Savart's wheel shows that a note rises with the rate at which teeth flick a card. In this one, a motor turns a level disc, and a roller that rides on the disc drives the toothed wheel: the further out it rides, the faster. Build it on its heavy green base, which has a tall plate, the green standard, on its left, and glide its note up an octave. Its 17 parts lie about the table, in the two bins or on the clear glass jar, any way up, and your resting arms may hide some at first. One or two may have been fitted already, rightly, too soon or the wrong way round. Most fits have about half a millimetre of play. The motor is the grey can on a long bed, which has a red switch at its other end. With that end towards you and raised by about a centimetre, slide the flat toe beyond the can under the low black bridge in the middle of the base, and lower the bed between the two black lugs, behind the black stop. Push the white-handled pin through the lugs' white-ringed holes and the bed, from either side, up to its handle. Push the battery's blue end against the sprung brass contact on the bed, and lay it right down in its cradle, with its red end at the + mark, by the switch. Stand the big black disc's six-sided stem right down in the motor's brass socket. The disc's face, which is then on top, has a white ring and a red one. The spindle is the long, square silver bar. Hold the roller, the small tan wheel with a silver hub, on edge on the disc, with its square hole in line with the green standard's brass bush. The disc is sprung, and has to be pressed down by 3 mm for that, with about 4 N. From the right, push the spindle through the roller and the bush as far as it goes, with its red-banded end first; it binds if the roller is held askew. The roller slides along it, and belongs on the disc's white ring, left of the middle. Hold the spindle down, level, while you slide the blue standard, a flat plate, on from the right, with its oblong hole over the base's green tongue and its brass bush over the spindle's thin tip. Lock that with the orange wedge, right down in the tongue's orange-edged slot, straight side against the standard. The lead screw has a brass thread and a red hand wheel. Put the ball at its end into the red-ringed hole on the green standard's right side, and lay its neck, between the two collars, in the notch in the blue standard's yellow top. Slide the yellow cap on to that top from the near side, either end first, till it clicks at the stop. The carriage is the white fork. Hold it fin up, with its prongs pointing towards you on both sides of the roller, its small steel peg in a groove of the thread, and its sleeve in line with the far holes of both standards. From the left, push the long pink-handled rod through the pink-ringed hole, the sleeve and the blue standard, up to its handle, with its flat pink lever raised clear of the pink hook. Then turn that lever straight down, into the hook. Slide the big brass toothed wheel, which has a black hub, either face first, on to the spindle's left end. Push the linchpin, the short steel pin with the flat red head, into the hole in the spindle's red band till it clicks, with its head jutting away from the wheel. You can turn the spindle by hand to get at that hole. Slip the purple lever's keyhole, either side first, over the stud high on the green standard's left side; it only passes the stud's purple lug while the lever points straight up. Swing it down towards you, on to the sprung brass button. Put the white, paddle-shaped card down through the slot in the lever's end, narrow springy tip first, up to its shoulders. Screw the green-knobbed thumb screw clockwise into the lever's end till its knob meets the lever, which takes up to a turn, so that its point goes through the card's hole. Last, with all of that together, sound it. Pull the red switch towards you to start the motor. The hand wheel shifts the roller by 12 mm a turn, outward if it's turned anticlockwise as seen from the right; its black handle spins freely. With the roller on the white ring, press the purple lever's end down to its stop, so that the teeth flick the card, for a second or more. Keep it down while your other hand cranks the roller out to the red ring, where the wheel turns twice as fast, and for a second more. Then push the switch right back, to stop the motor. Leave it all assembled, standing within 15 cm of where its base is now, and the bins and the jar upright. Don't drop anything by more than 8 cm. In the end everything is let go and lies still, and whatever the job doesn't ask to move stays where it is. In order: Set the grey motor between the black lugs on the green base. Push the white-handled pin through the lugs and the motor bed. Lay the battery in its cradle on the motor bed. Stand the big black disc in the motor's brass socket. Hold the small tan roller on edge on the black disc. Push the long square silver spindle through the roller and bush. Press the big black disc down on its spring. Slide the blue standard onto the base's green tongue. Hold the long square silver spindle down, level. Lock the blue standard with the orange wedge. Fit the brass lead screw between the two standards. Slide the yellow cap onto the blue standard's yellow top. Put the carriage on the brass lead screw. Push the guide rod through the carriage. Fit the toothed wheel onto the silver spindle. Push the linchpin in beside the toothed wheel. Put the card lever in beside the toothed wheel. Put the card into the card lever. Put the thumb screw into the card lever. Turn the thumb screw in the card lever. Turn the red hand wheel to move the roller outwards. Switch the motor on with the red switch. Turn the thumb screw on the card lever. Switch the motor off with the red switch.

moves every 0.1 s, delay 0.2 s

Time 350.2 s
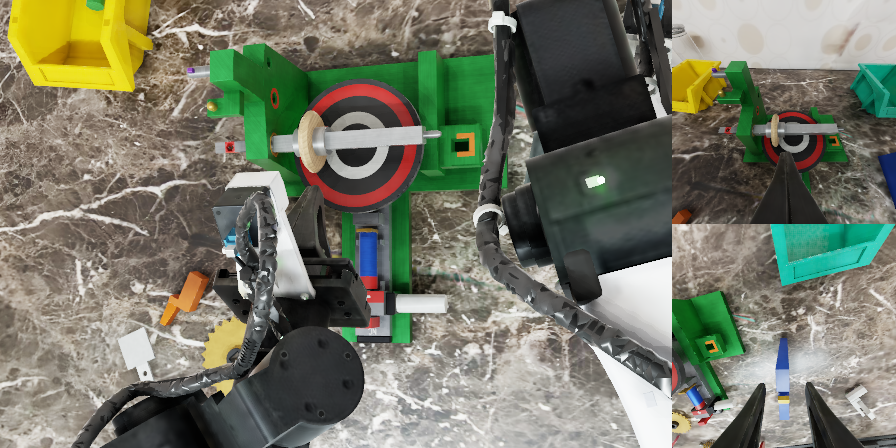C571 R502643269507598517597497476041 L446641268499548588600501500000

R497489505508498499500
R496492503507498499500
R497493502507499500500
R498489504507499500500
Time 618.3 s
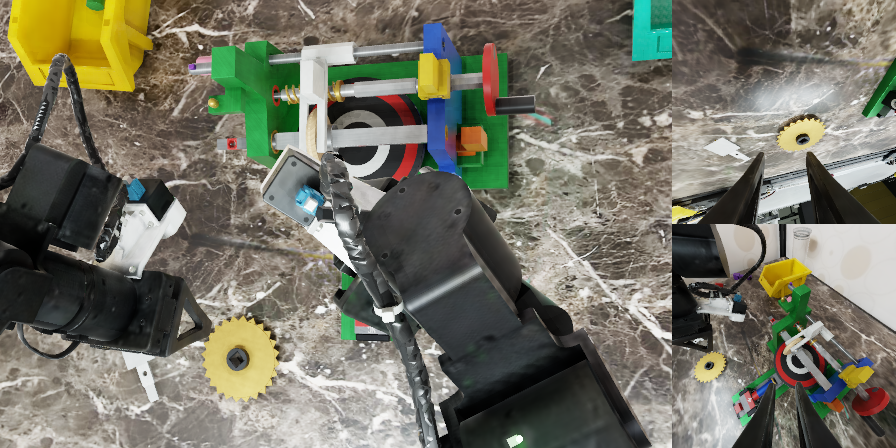C571 R458628262436558551561498579022 L407662237513596476598484488043

L487496489498521517500
R500499502 L496495492498515513500
R500500502 L505493494498509510500
L504492494497504507500
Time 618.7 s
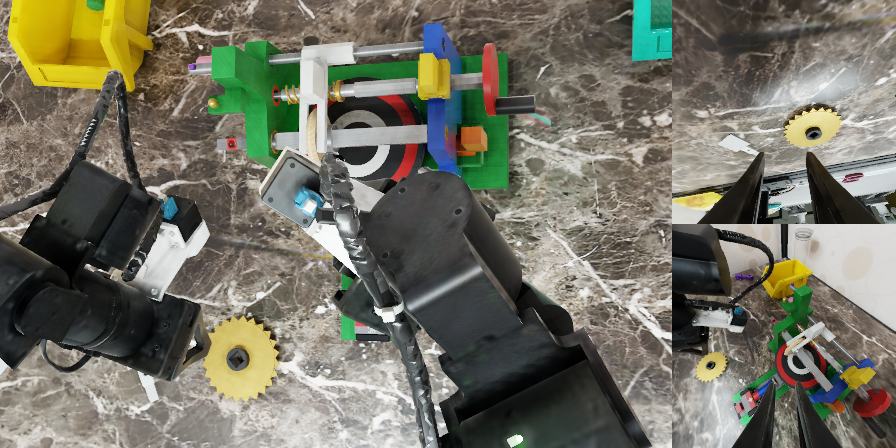C571 R458628262436557551561498579022 L406663235499597476595494471043

R500502501 L506492493497502506500
R500503501 L505492492497500506500
R501503501 L506492492497499506500
R501503500 L503492492496499505500
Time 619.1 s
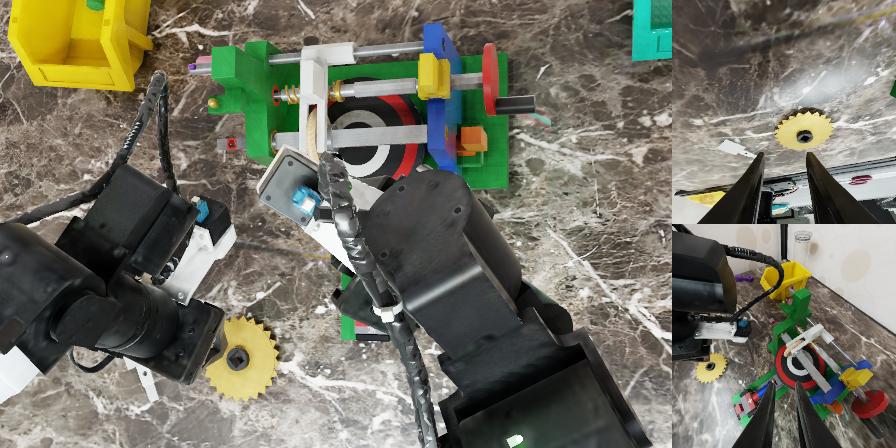C571 R457627263435557551561498579022 L411663236495597478593497464043

R501503500 L501492493496498505500
R500503500 L500492492496498505500
R500503500 L502492492496498505500
R500503500 L503492491496498504500
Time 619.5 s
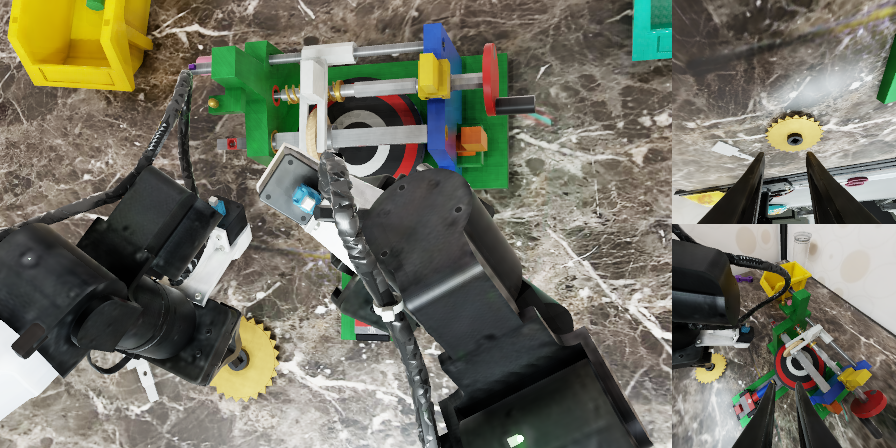C571 R458627263435557551561498579022 L414663236494597478593497463043

L503492491496498504500
L501493491496498504500
L499493492496499504500
L497493492496499504500
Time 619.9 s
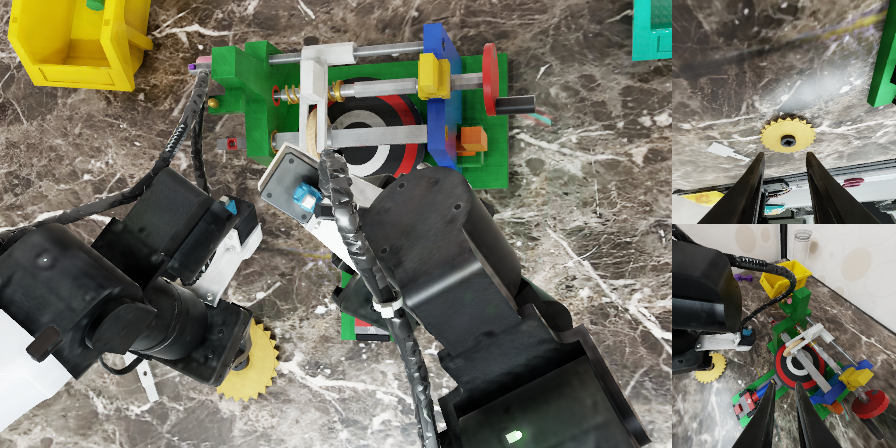C571 R457627263436557551561498579022 L416663236494597479593498463043

L495492492496499504500
L495492491496499504500
L495492491496499504500
L495492491496499504500
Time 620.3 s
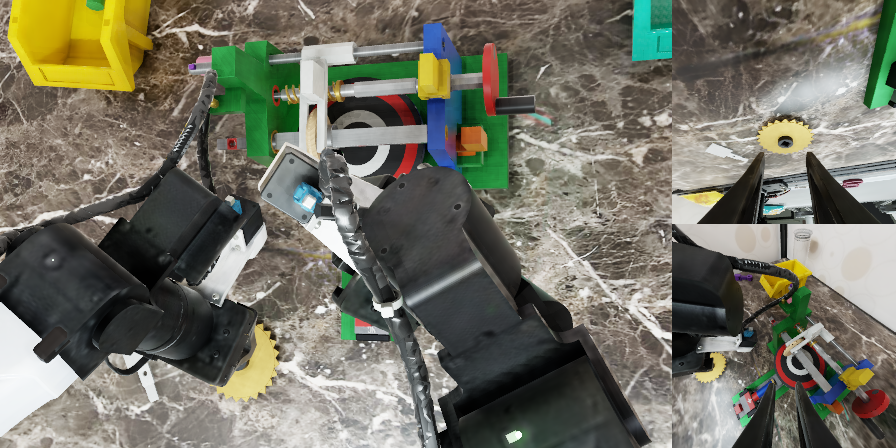C571 R458627263436557551561498579022 L417663236493597479593498463043

L495493492496499504500
L495496493497499503500
L496498495497499503500
L497500497
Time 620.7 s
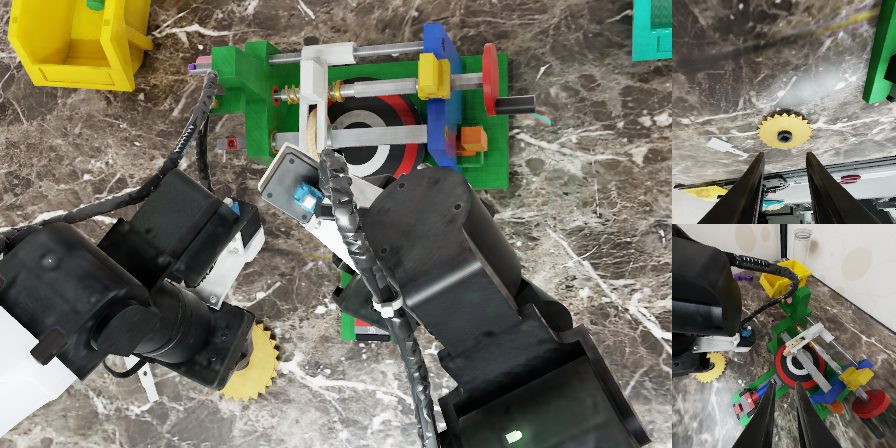C571 R458627263436557551561498579022 L417661235492597476593499464043

hold
hold
hold
hold
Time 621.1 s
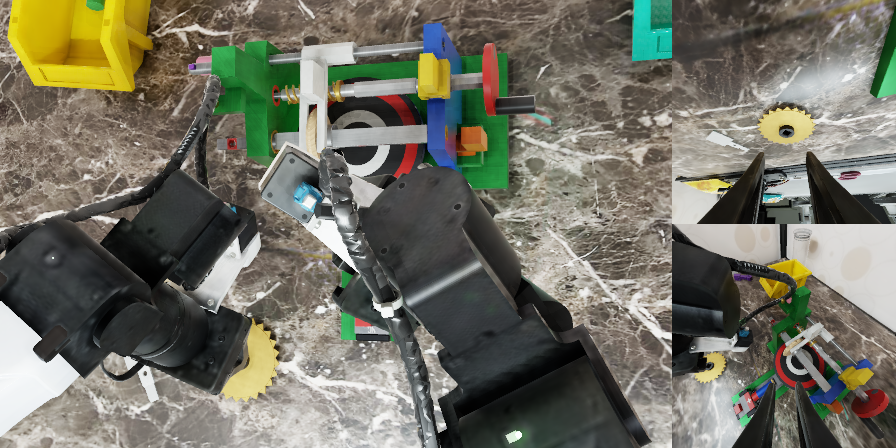C571 R458627263436557551561498579022 L416661233490596474594500465043

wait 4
L500500501501506499500
L500500501502512499500
L499500500502518499500
L499500500502521500500
L498500501502522500500
L497500501501522500500
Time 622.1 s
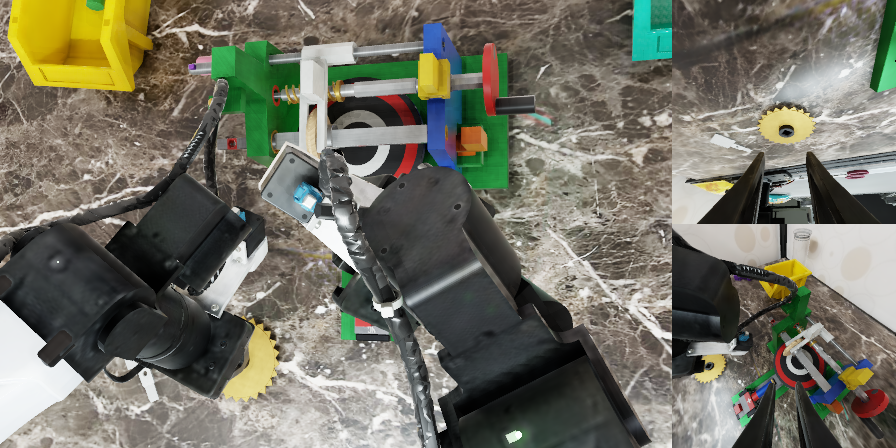C571 R458627263436557551561498579022 L416661233487596476589500454043

L496499501501523500500
L497499501501523500500
L497499500500523500500
L497499500500523500500
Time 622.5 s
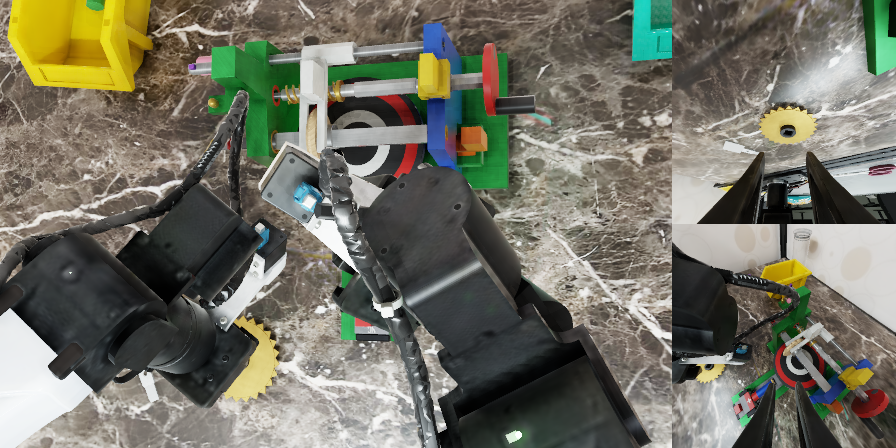C571 R458627263436557551561498579022 L416661234483596479578501438043

L500499500500517500500
L503499500500512500500
L505499500500507500500
L505499501500504500500
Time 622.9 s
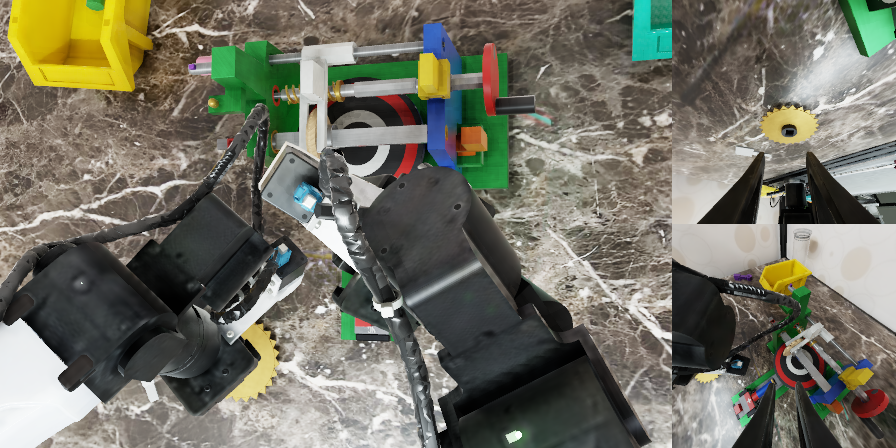C571 R458627263436557551561498579022 L416661234480596482567500426043

L502500500
hold
hold
hold
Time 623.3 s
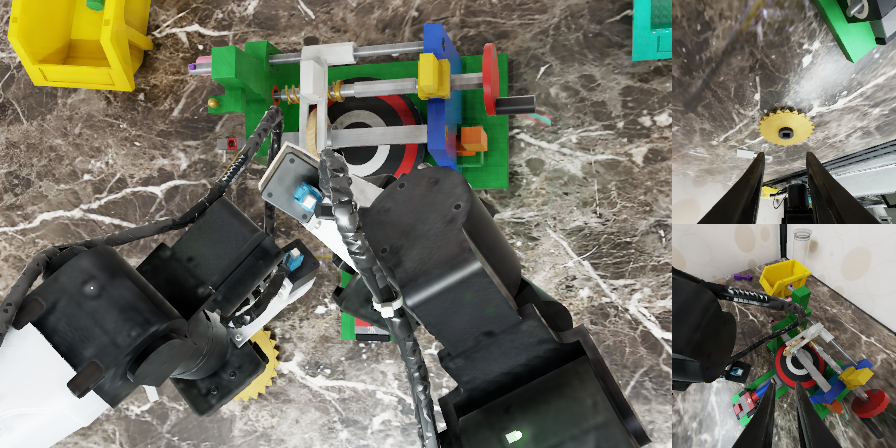C571 R458627263436557551561498579022 L418661234480597483565500424043

hold
hold
hold
hold
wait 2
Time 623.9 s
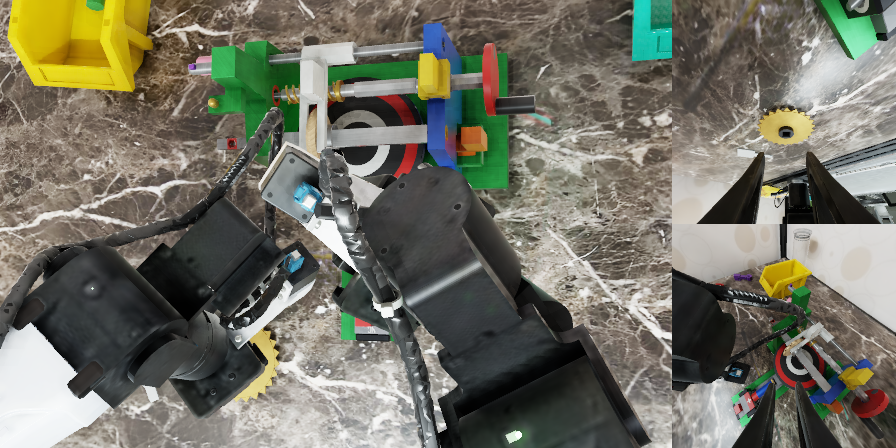C571 R458627263436557551561498579022 L418661234479596483564500424043

L499506499
L499510498
L498514498500501500500
L498513498
L499512500
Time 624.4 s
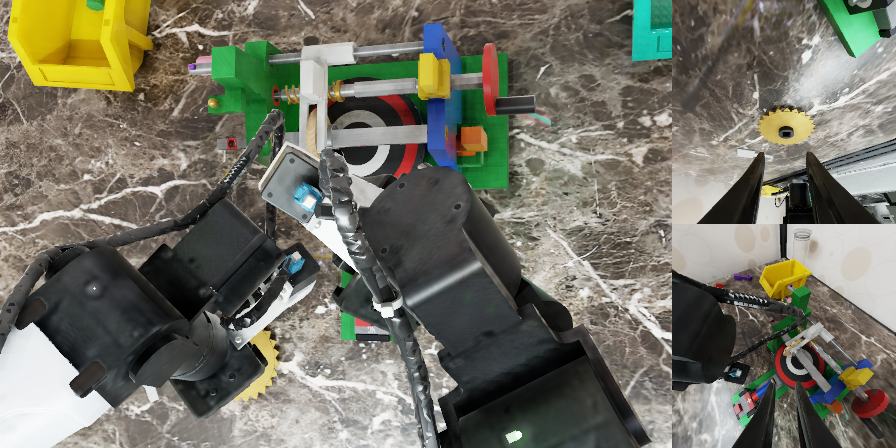C571 R458627263436557551561498579022 L417661234479596483564500423043

L500512501
L500513500
L500514499
L500514499
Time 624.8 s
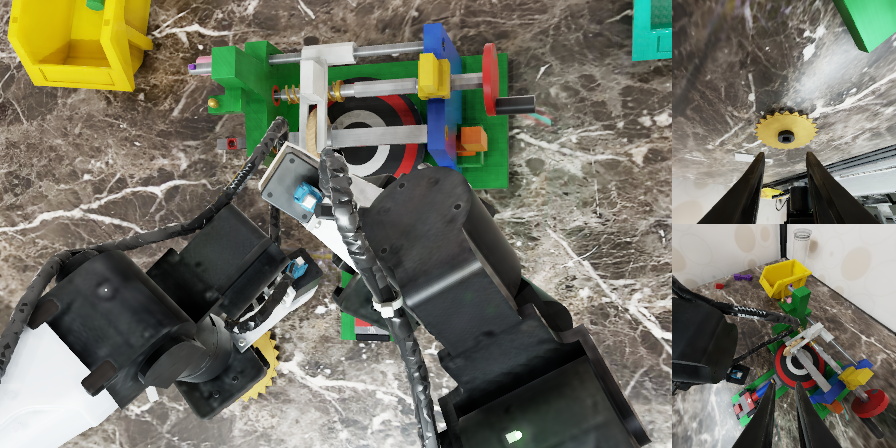C571 R458627263436557551561498579022 L417664233478596483563500423043

L501511501
L501508501
L501505502
L500504501
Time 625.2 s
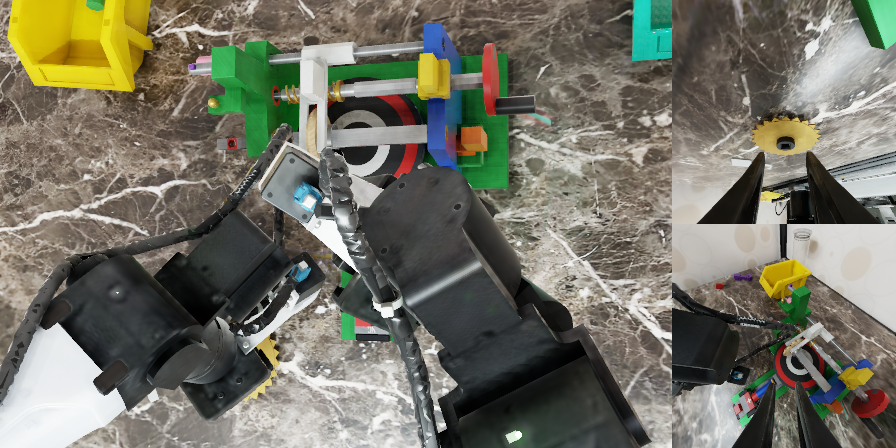C571 R458627263436557551561498579022 L416667232478596483563500422043

L500504500
L500504500
L500503500
L500502501
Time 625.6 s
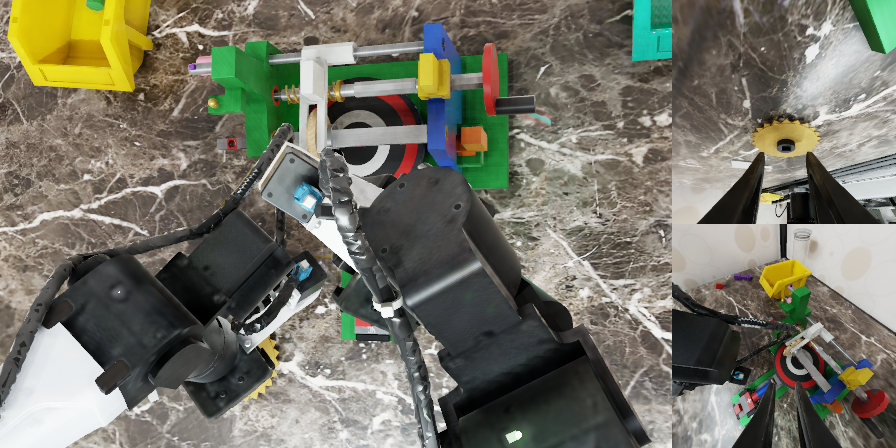C571 R458627263436557551561498579022 L416667232479596483563500422043

hold
hold
hold
L499501499
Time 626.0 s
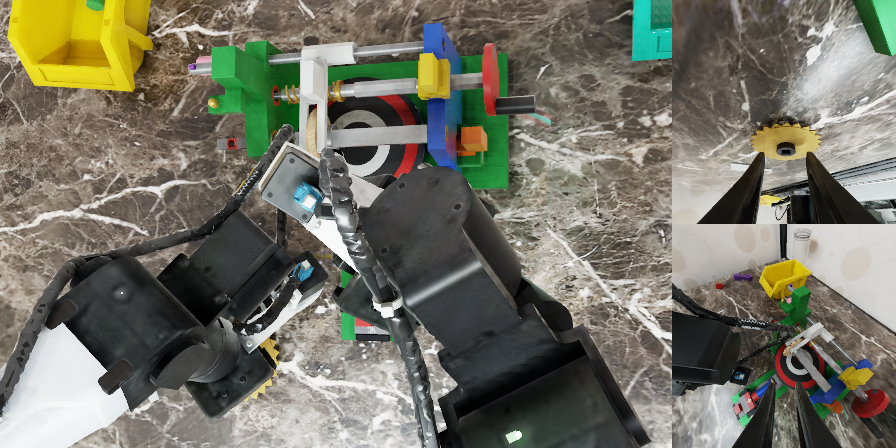C571 R458627263436557551561498579022 L417668233479596483563500422043

L499503499
L499504499
L499505500
L499505500
L499506500
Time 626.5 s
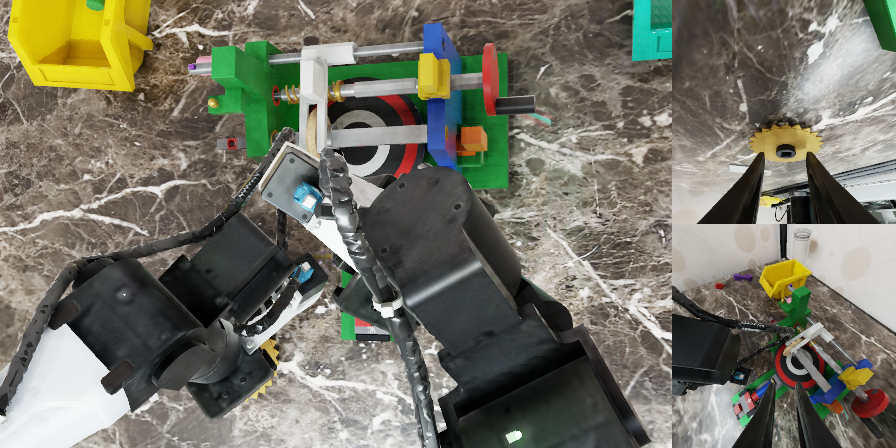C571 R458627263436557551561498579022 L416669232479596483563500422043

L500506500
L500506500
L500504500
L500503500
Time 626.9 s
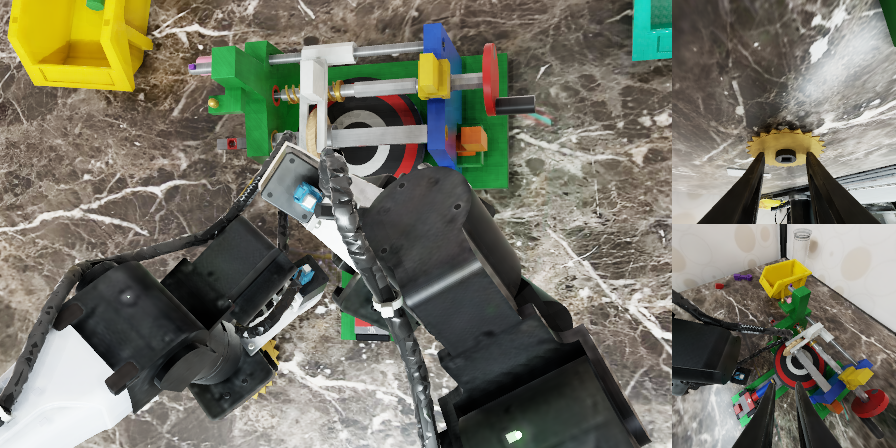C571 R458627263436557551561498579022 L416670232479596484563500422043

L500502500
hold
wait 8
L500501500500501500460
L500502500500501500460
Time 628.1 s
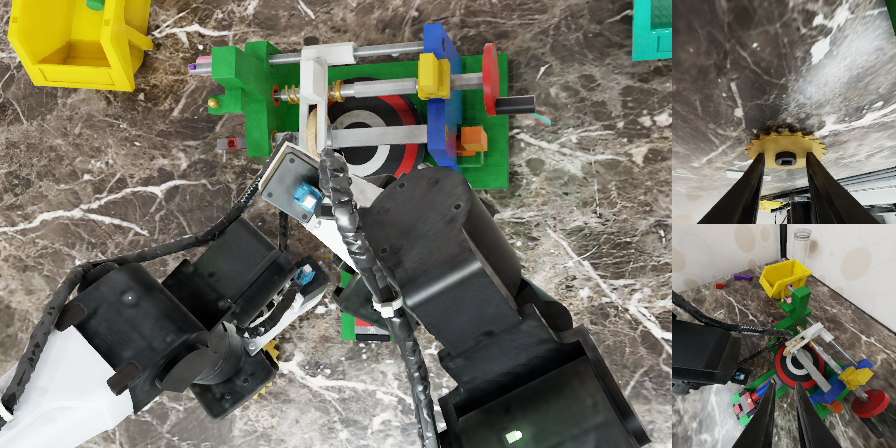C571 R458627263436557551561498579022 L416671232479596484563500422043

L500502500499500500477
L500501500500500500479
L500501500500500500479
L501501500500500500479
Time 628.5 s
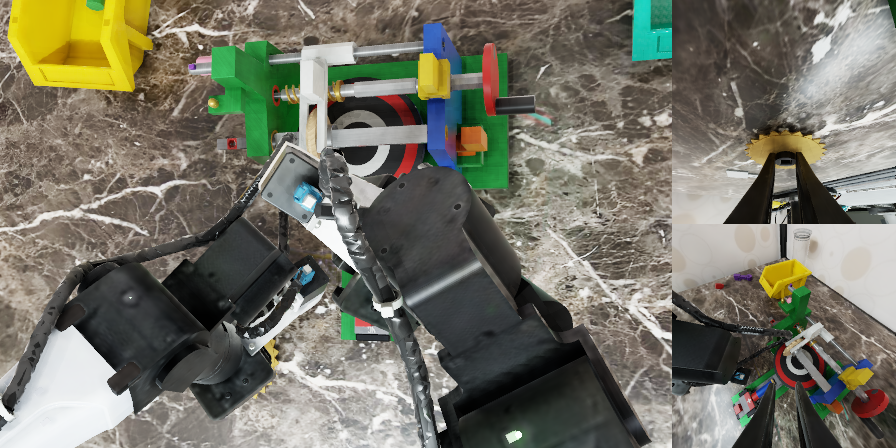C571 R458627263436557551561498579022 L416671232479596484563501422022

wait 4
L500493500
L500484500
L500475500
L500467500
L499469499496500494490
L497474497491499488490
L497478497489499482490
L499478499489499478490
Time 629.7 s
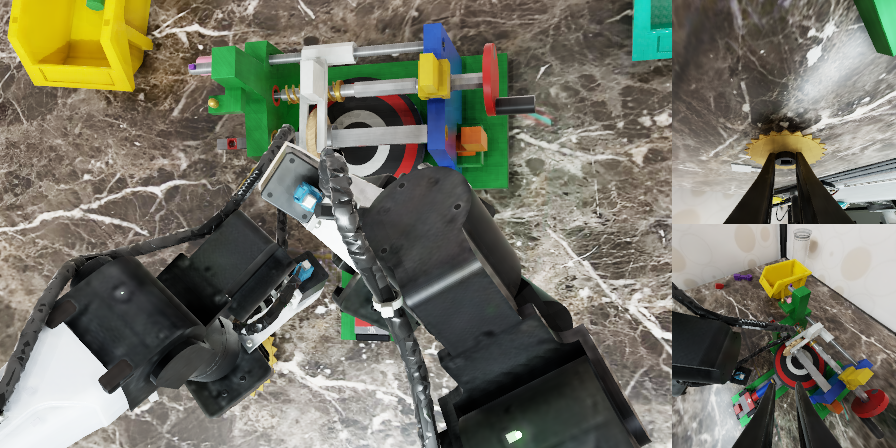C571 R458627263436558551561498579022 L416668233480596482563499422022

L505477501491502475490
L508476502493504473490
L510474505495505471490
L510473508497505470490
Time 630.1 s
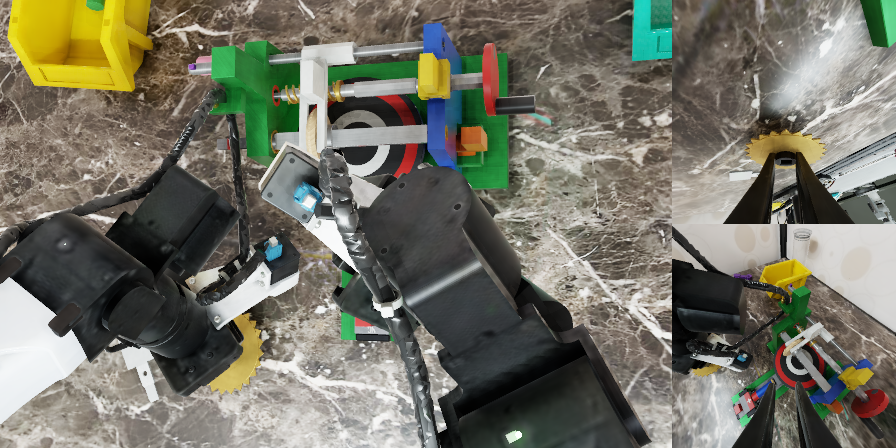C571 R458627263436558551561498579022 L414668234496596471564480425022

L511472512500505469490
L512470515503505469490
L512469519506506469490
L512468522508506469490
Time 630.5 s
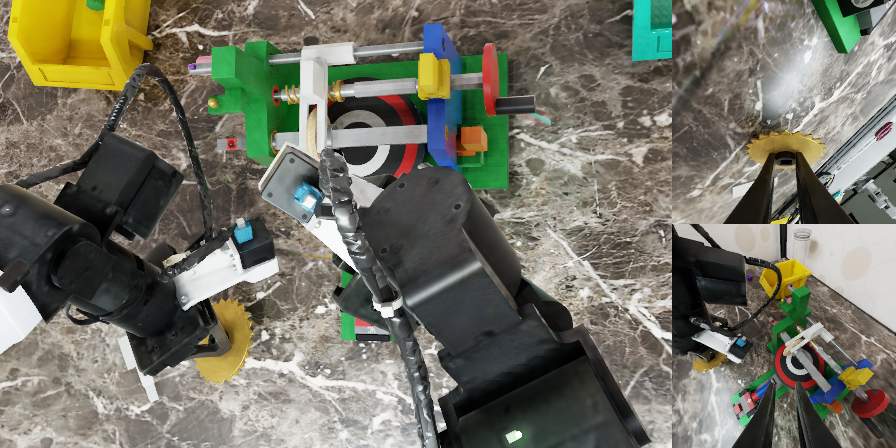C571 R458627263436558551561498579022 L414666237517592465555461426022

L511468524510506469490
L511468525511506469490
L510469526512506470490
L509469526513506470490
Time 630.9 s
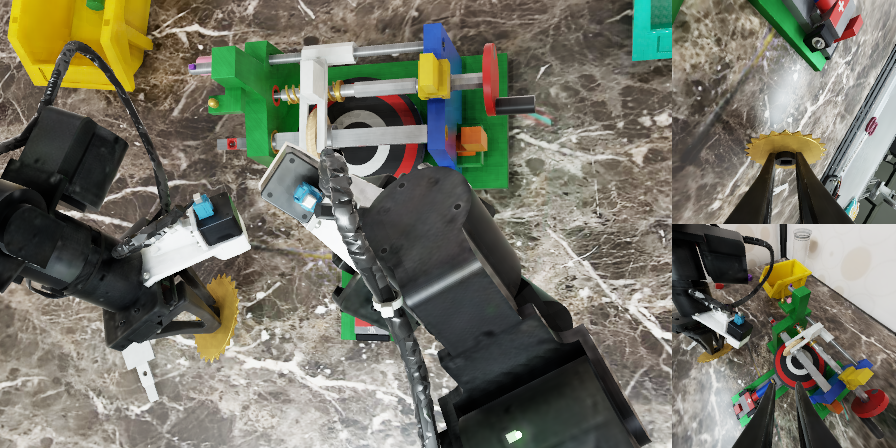C571 R458627263436558551561498579022 L414662244540586468541452422022

L508467527516506471490
L507466528517505471490
L507466529519505472490
L506466530520505472490
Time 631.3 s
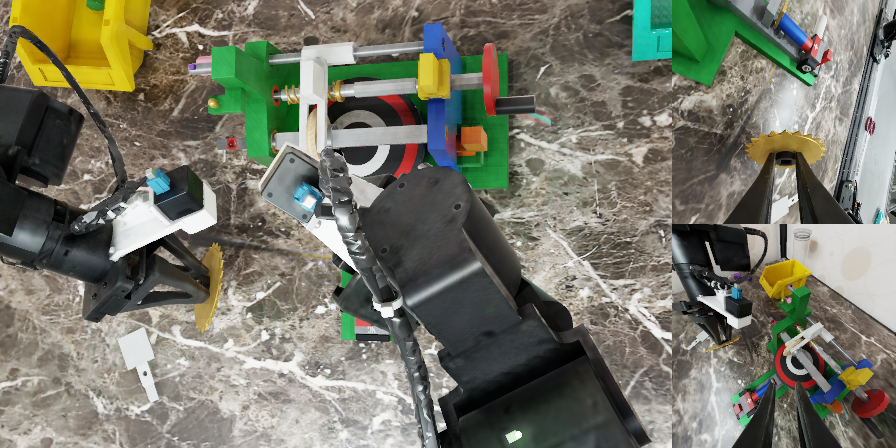C571 R458627263436558551561498579022 L414660250555579473528452417022

L505467530521504473490
L505466530522504473490
L505467531523504474490
L505467532524504474490
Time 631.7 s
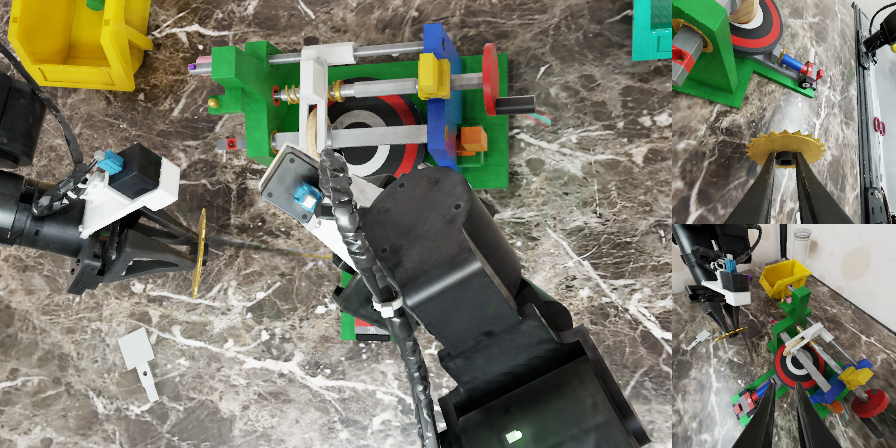C571 R458627263436558551561498579022 L413657258569570481516459410022

L505469532524503475490
L504469531525503475490
L504471531526503476490
L504471532527502476490
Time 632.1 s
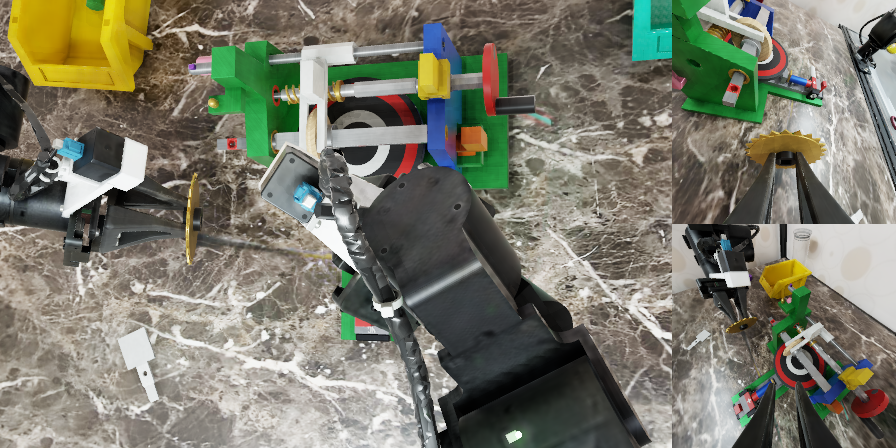C571 R458627263436558551561498579022 L412655266580559489507472404022

L504474532527502477490
L504475531528502477490
L504477530527502477490
L504477527526502478490
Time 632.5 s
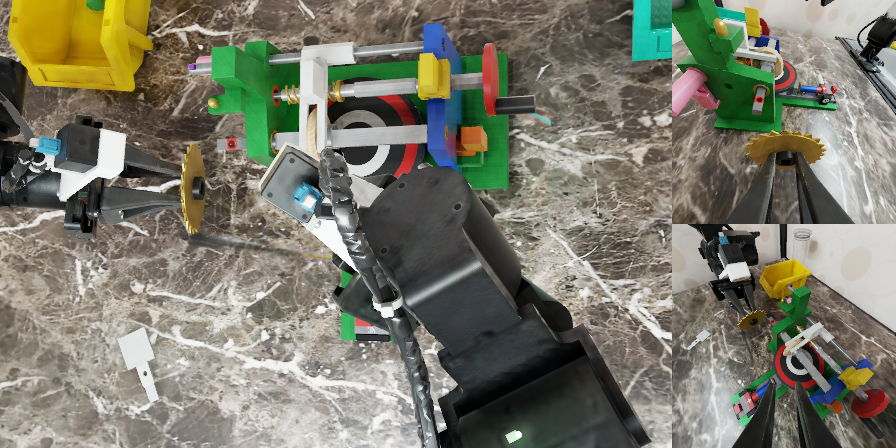C571 R458627263436558551561498579022 L413656274589545497501492400022

L504475523522501481490
L507471517517501485490
L509468513513500488490
L511469509509500490490
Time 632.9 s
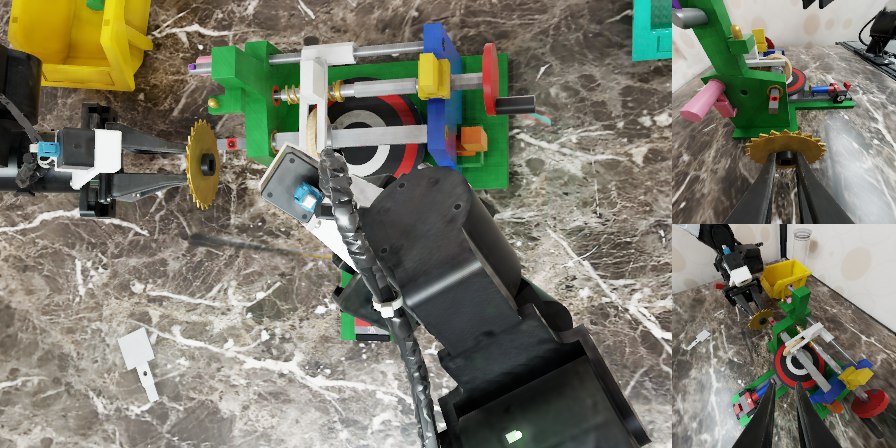C571 R458627263436558551561498579022 L414658279593536501499506400022

L513470506507500491490
L515469503505500491490
L515467503505501491490
L511463504506501491490
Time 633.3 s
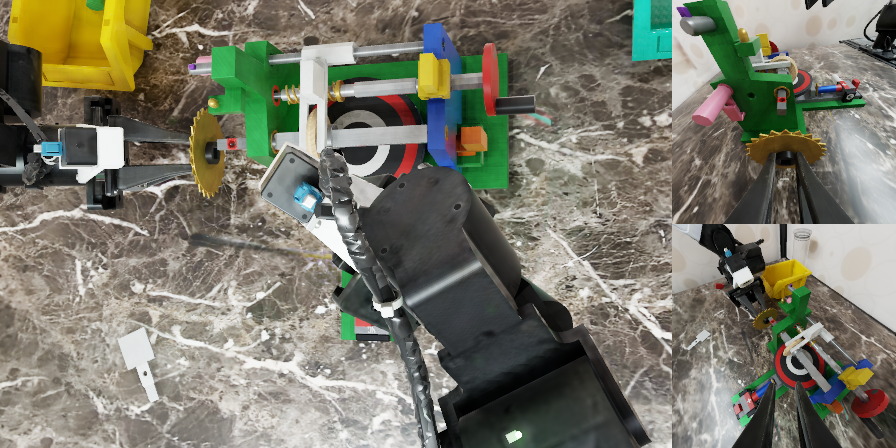C571 R458627263436558551561498579022 L415659281594534503500511401022

L507460505507500491490
L505460504506500491490
L505460503506501491490
L505460502506501491490
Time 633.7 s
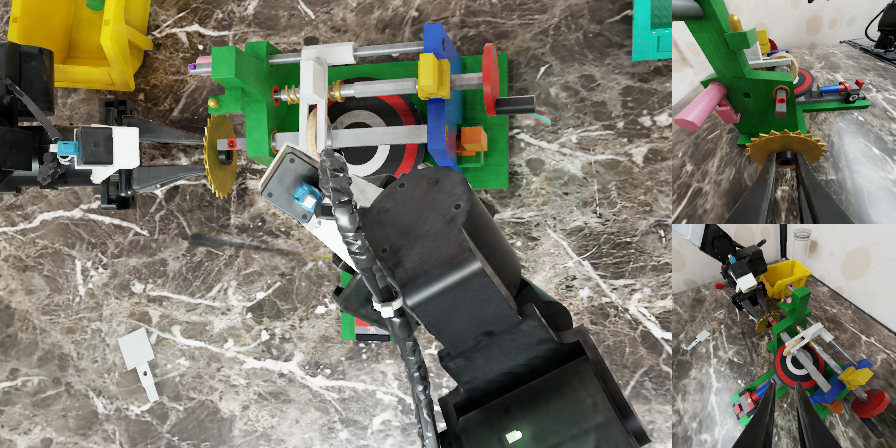C571 R458627263436558551561498579022 L417660281594533504500510401022

L505460502506501492490
L505463502506501492490
L504471502505501494490
L503483501502501495490
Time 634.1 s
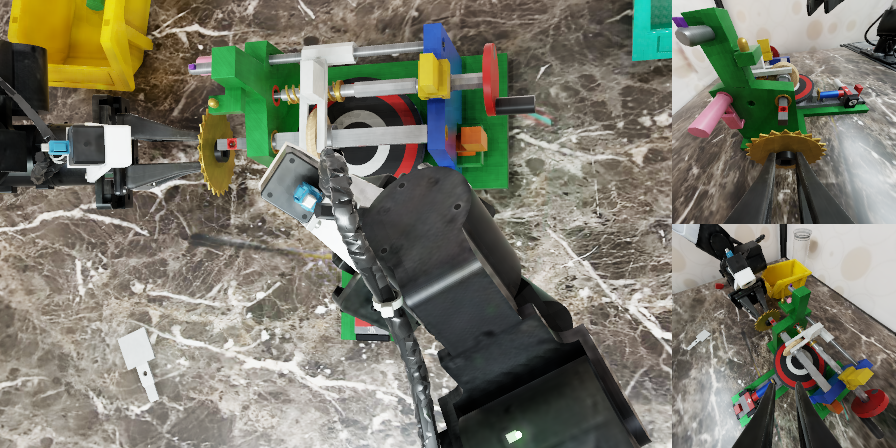C571 R458627263436558551561498579022 L417656281595531504500513401022

L502495501
hold
L500503500
L500503500
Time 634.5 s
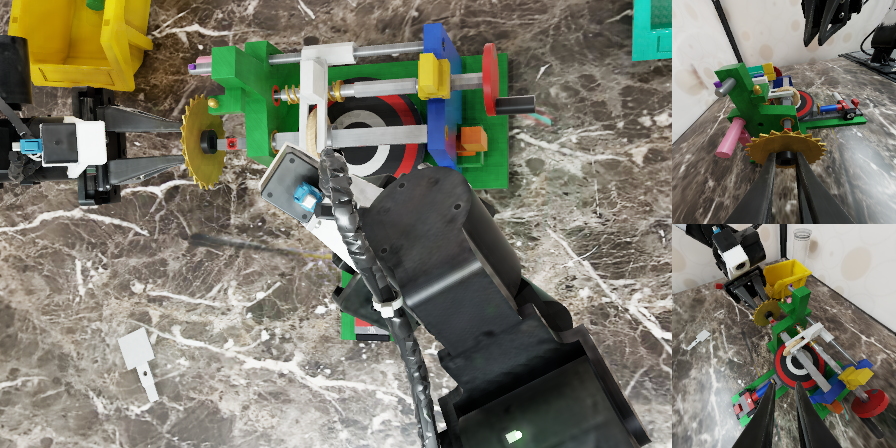C571 R458627263436558551561498579022 L418649282597525505500516401022

L500503500
L500504500
L500503500
L500504500
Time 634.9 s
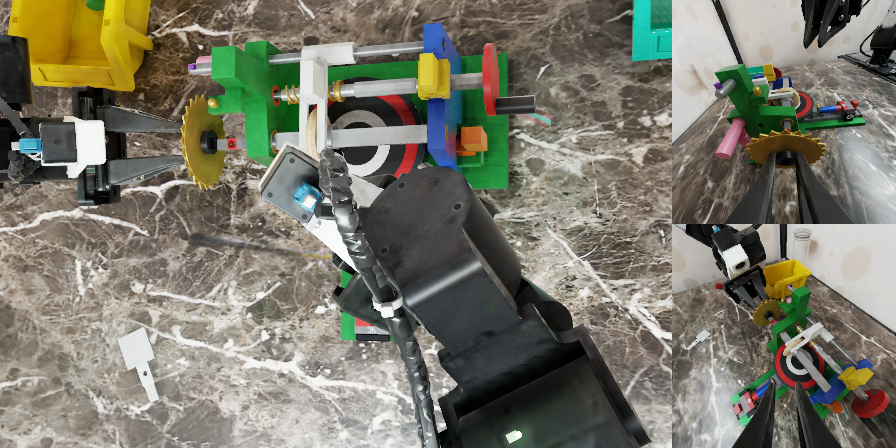C571 R458627263436558551561498579022 L418649282597525504500516401022

L499503500
L499503500
L499503500
L499503500
L499503501
L499503501
L499503501
L499504500
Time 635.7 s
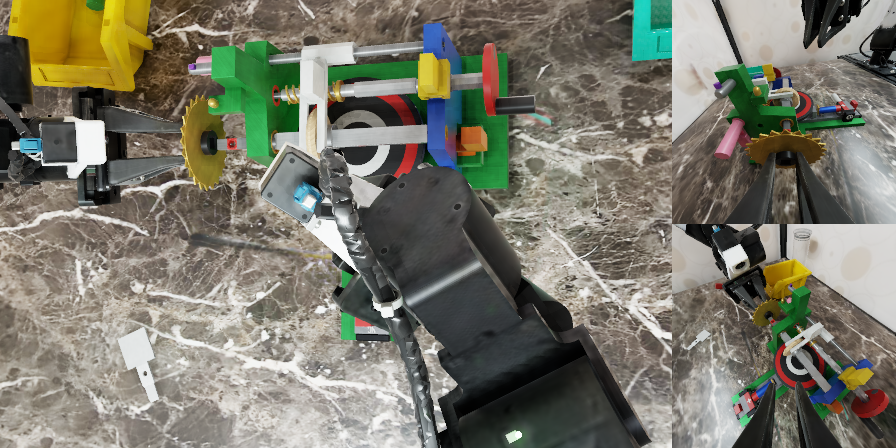C571 R458627263436558551561498579022 L418649282597525504500516401022

L500504500
L500503500
L499502500
hold
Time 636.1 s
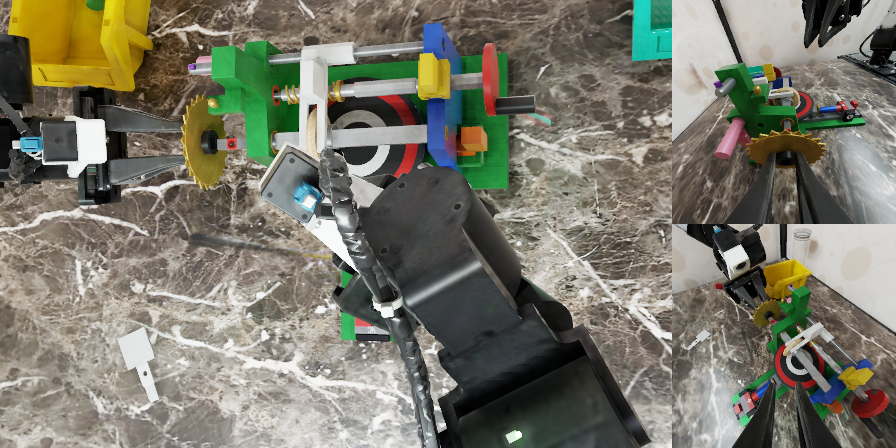C571 R458627263436558551561498579022 L418650282597525504500515401022

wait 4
L501501499
L502502498
L502502498
L501502498
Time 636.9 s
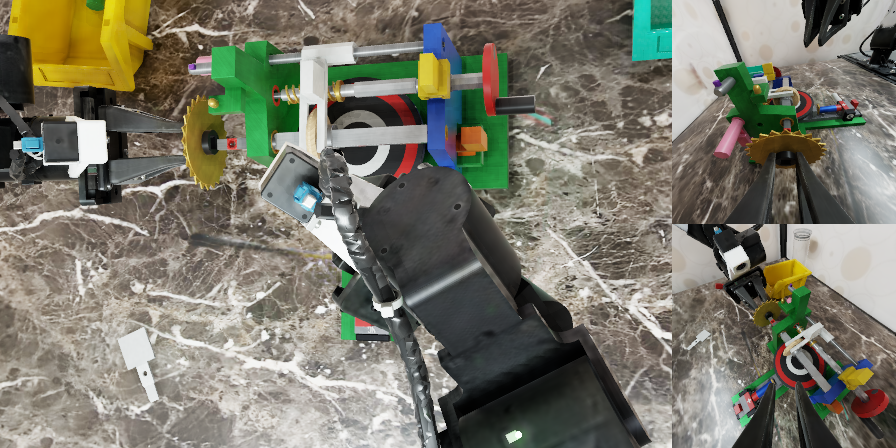C571 R458627263436558551561498579022 L418650282597525504500516401022

L501500498
L502500498
L502500498
L502500498
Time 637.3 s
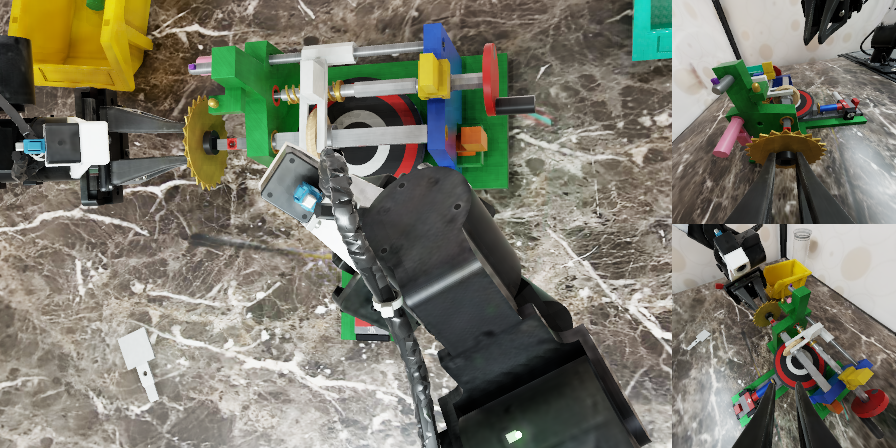C571 R458627263436558551561498579022 L418650282597525504500516401022

L501499498
L501497499
L500497500
L500497500
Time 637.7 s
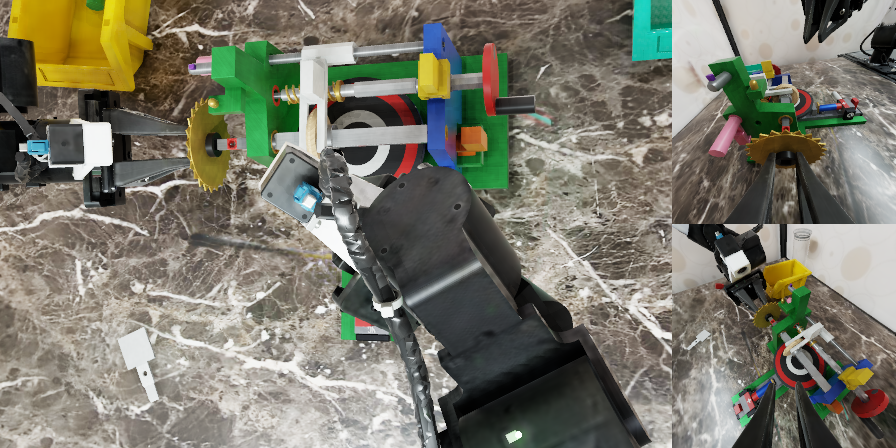C571 R458627263436558551561498579022 L419651281597525504500515401022

L500497500
L500497500
L500497500
L500497500
L500497500
L500497500
L500497500
L500497500
L500495499
L500494499
L500496499
L500498499
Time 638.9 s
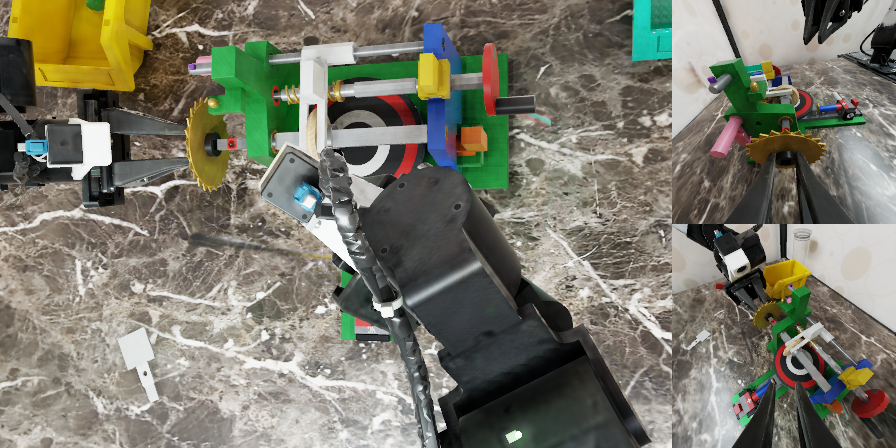C571 R458627263436558551561498579022 L419650281597525504500516401022

hold
hold
hold
hold
hold
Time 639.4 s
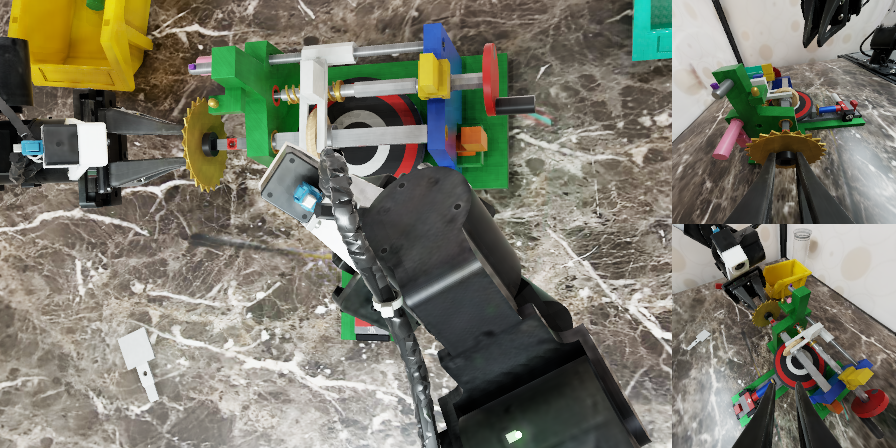C571 R458627263436558551561498579022 L419649281597525504500516401022

hold
hold
hold
L500501500
L500503500
L500503500
L500502500
L500502500
L500503500
L500502500
L500502500
L500502501
L500502501
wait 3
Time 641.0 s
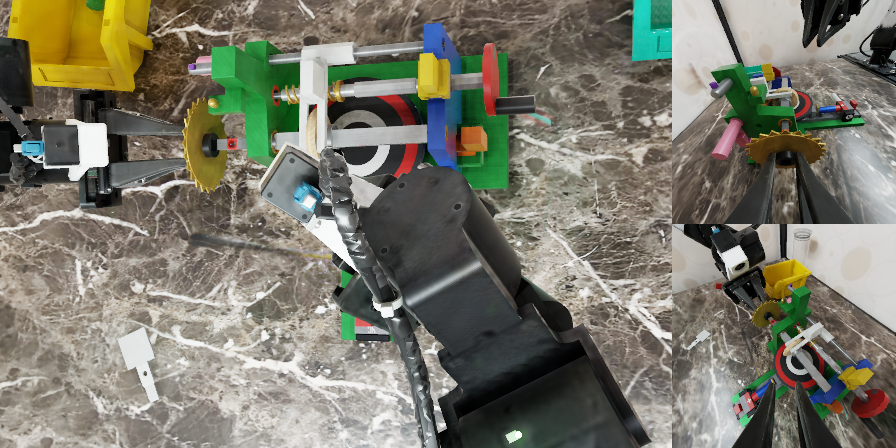C571 R458627263436558551561498579022 L419650281597525504500516401022

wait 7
L500503500
L500504500
L500504500
L500504499
L500504499
L500504499
L500503499
